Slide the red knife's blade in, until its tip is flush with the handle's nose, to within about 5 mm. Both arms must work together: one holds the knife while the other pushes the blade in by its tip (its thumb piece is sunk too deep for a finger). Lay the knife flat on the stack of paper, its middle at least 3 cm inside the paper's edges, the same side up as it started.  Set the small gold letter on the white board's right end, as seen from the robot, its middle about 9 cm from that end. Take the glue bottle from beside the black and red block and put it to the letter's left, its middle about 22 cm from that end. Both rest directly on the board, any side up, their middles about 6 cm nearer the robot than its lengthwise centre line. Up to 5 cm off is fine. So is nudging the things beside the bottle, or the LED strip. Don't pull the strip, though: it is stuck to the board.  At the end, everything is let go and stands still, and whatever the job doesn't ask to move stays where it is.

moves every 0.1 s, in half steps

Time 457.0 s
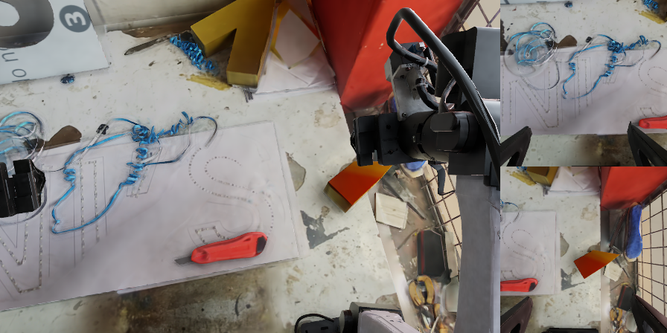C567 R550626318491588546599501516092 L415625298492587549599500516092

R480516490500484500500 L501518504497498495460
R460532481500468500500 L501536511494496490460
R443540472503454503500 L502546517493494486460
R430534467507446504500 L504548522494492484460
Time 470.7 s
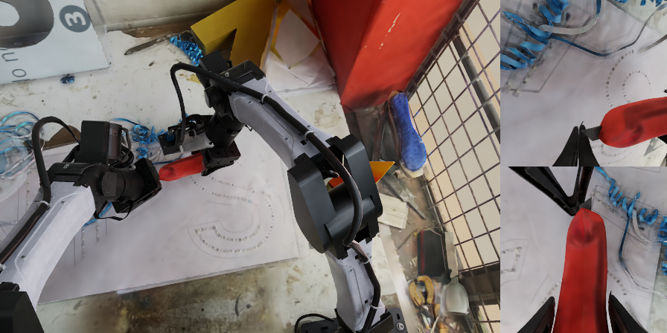C567 R473682330454586478460501592048 L452686318530591530582459541000

R495498495 L508482531509502498500
R498500493 L507484527507502498500
R498500491 L502486521507500498500
R500502492 L502488517
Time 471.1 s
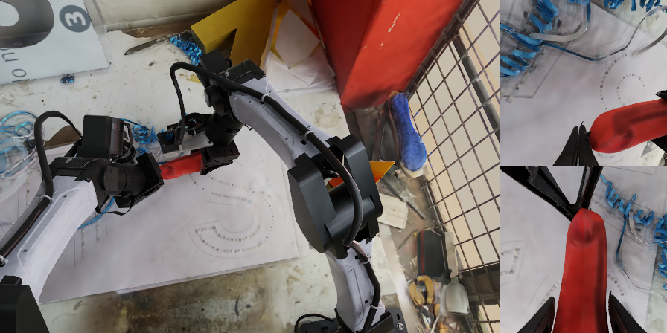C567 R472681330453585479461501592048 L453685320531590530582459540000

R500502492 L501490511
R500502492 L501490511
R500502492 L501490511
R500502492 L501490511
R500502494 L502492509
R500502494 L502492509
R500502494 L502492509
R500502494 L502492509
R500502494 L502492509
R500502494 L502492509
R500502494 L502492509
R500502494 L502492509
R500502494 L502492509
R500502494 L502492509
R500502494 L494492507
R500502494 L489492503
R500502494 L485492502
R500502494 L485492500
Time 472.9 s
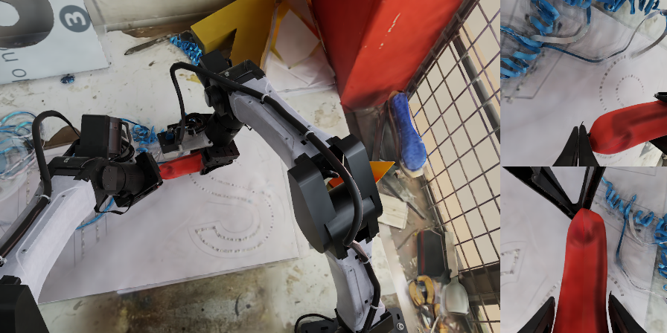C567 R472681330452585478460501592048 L453685321531590531581458540000

R502502494 L482494504
L482496504
R505504505 L491500495
R508506510503504497490 L499508487496506499500
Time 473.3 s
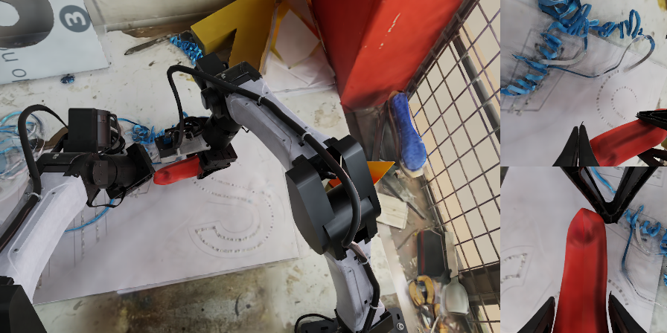C567 R470680327451584475456502590048 L449681325531588537581455538000

R511506513504506495490 L502518476490504499500
R516508517504508493490 L498526468487504501500
R519508520504508493490 L496530468487502503500
R519508520504508493490 L495532465484502504500
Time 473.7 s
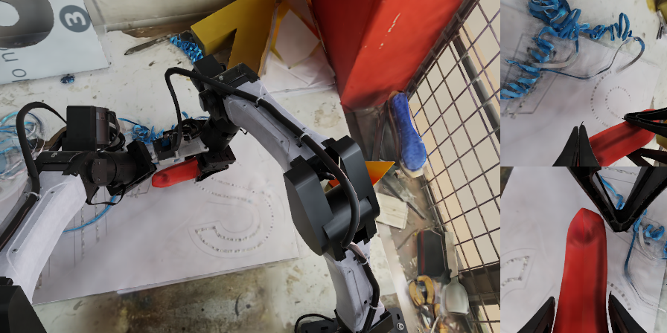C567 R470681326451584474456502590048 L450680326533586538581453536000

R516506517504506493490 L494532467484500504500
R515504514504506495490 L493528471489500503500
R509500511 L494524476491500502500
R504498507 L495520480491500502500
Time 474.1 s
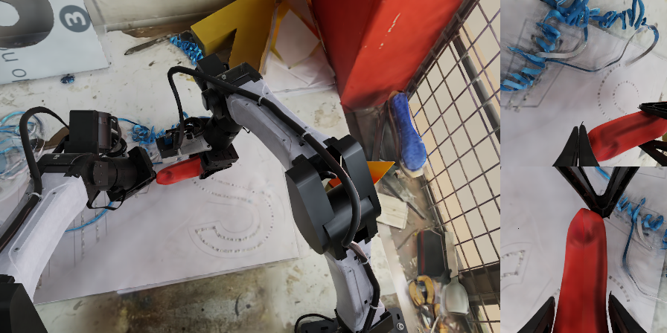C567 R472682328453585477458502591048 L450683323532589533581456538000

L496508491
L499504498
L498502499
R498496499
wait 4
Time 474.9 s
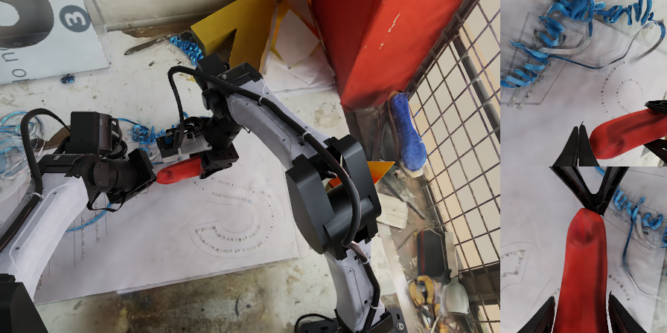C567 R472682328453585477459502591048 L450684322532589532582457538000

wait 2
R514494516500512500490 L472492488
R531492531500524500490 L447486475
R538492535500530500490 L440480476
R546486537500534500490 L440462477508504502500
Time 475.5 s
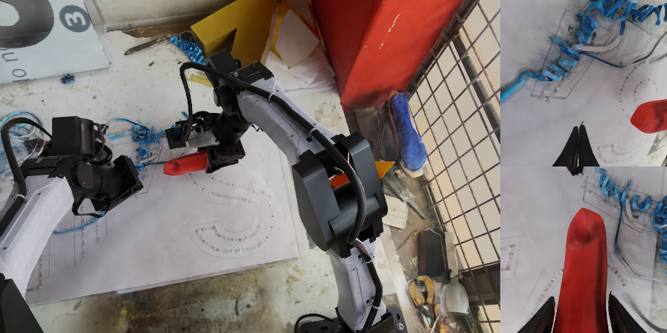C567 R476683333451585482469502595048 L442685317530591528581460543000

R545478539500536500490 L442448476511508505500
R540476536500534500490 L447448481513508506500
R542478536500536500490 L444442485513510512500
R544482537500538500490 L440438484512510516500
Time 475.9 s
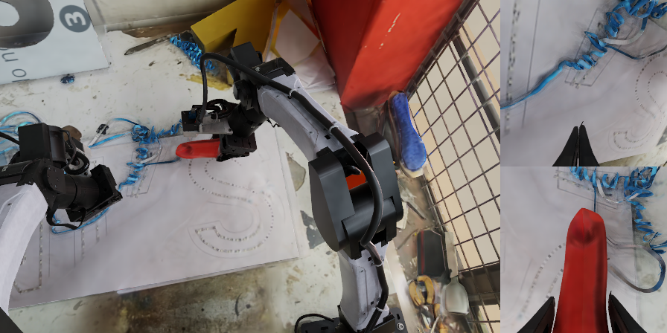C567 R483682339449585491486502599048 L433682310528593524583464543000

R541482534500534500490 L440434492514508518500
R544480537500536500490 L432426500518510524500
R545480539500538500490 L427424495515510527500
R542480534501534498490 L431430496514508526500
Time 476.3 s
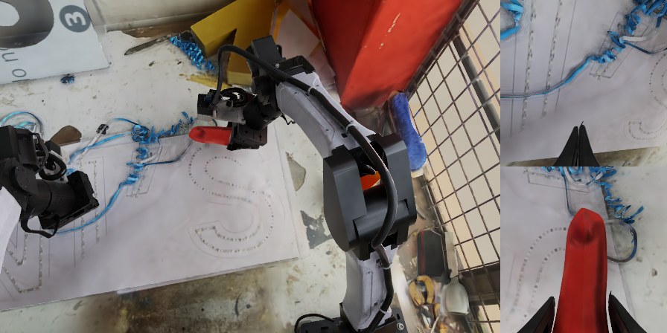C567 R489681346448585500504502600048 L424677305521595523587471541000

R546480537501536498490 L429428495515508529500
R547482540501538498490 L424428490512510530500
R542482536500534500490 L430430489511508528500
R546482537500536500490 L426428488513510528500
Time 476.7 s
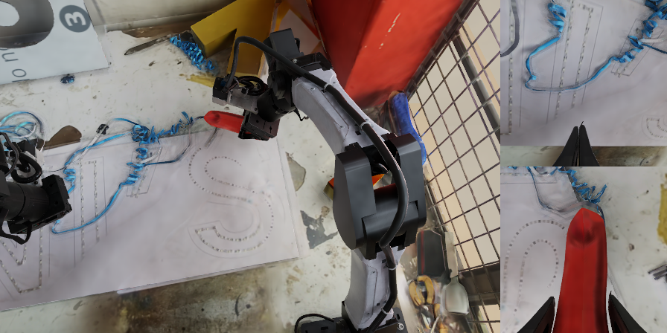C567 R496680352449586509522502598048 L414671301512597521590481538000

R547480540502538501490 L424428483511510530500
R542480536502536499490 L429430487511508528500
R549480540501540498490 L452442500513508522500
R555478548501546498490 L474454505512506516500
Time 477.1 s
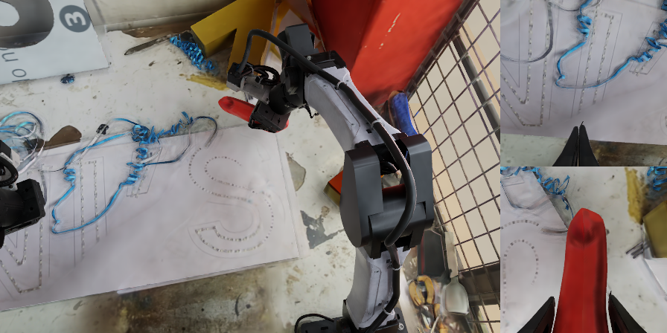C567 R503680358452586518539502592048 L406666298504598521593489535000

R565476557502552501490 L485462508511504511500
R570474564502554499490 L487462509512502509500
R567474566502554499490 L489462509512500508500
R564470571504554499490 L489462509512500508500
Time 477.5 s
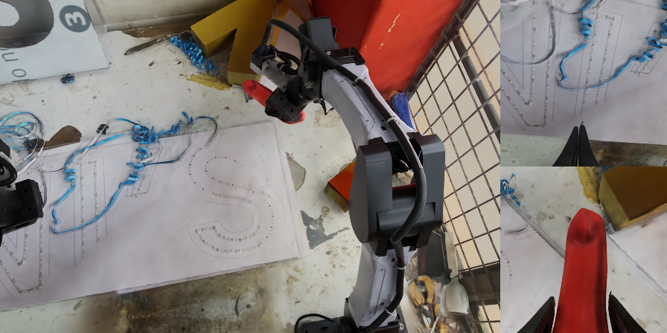C567 R513679366459586529562503579048 L405665298502597522594491534000

R563474581506556500490 L492468508511500507500
R564488586502556499490 L495480505505500504500
R558508590501554498490 L498494501
R552522593499552498490
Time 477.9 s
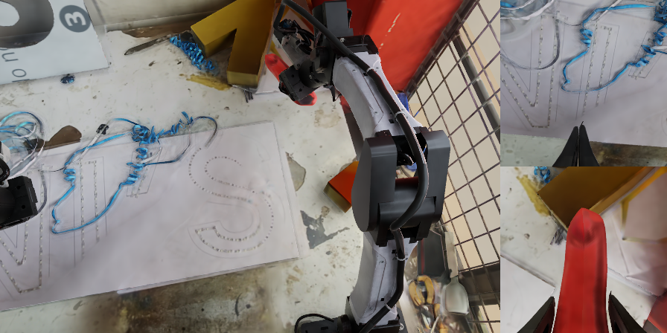C567 R522677378468586541580501560048 L404661299499597526594492533000

R539522577499542498490
R530522579501538498490
R527524584502534499490
R525530590501534498490
